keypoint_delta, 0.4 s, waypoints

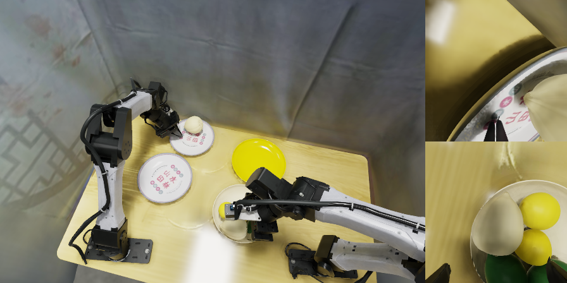R 113 746 204, -41 91 -3, -6 0 100, 85. L -119 836 571, 53 85 -1, 82 -51 28, 0. Camera 855, 1 84 54, 100 -1 0

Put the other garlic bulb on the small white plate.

R475552491492500505512500514 L500507498494504495493503495
